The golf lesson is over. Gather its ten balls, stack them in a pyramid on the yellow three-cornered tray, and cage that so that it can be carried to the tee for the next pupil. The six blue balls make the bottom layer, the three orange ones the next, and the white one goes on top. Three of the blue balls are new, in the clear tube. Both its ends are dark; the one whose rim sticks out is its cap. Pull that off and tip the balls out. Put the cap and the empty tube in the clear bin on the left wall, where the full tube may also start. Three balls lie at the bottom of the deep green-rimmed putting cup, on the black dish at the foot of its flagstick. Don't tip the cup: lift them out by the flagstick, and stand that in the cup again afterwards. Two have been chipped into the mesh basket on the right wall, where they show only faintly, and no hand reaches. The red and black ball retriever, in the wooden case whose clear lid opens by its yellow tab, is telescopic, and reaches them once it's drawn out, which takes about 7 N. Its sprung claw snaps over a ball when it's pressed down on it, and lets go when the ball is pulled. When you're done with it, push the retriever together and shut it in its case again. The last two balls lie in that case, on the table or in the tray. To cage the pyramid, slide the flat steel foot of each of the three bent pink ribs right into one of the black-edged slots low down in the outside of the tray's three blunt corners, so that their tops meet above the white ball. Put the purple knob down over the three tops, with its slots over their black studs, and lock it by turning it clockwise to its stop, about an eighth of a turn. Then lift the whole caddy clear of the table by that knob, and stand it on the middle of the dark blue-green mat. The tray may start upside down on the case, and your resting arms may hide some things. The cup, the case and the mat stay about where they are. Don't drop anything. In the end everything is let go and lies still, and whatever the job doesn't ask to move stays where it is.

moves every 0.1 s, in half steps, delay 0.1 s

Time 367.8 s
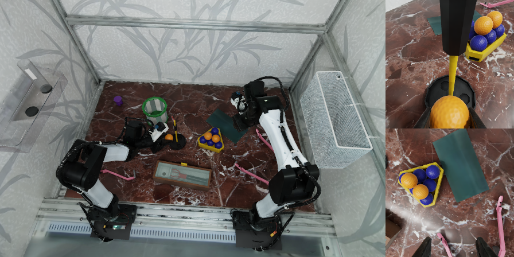C560 R559692371488594532591498542044 L478727373578549540547497412038

R572496467496492502500 L516494465482482523500
R558494472498492502500 L512490475485484519500
R524492476498490502500 L523478488487482519500
R497494482498490504500 L540470497489480521500
R487494485498490504500 L552462496491482521500
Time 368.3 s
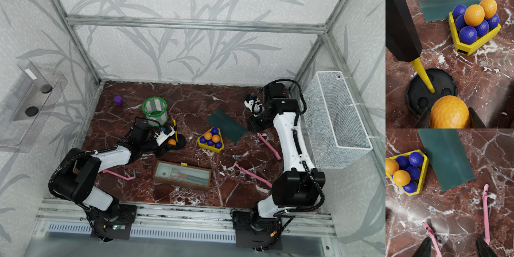C560 R569692369488594531591497542044 L485727366570561537550495414038

R489494487498494504500 L558458500493482519500
R489494487498496504500 L553460510493480519500
R491494487 L557464514493480519500
R493494488 L537482513493482515500
R493496492 L537492515491482517500
